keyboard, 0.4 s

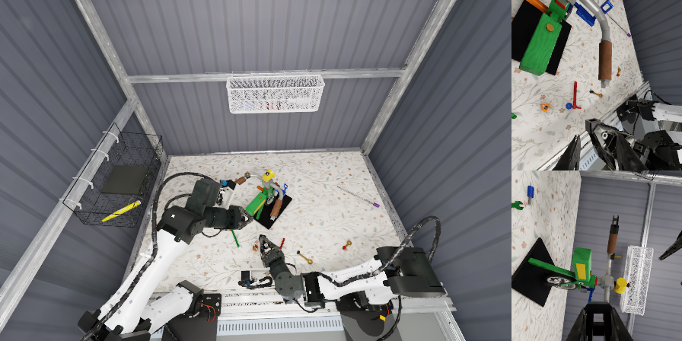R 17 708 274, -43 9 90, -13 -99 3, 21. L -38 623 313, 70 66 28, 71 -64 -29, 34. Camera 898, -1 77 64, 100 1 0

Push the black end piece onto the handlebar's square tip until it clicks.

R> d9 f1 w12 i1 e1 x21
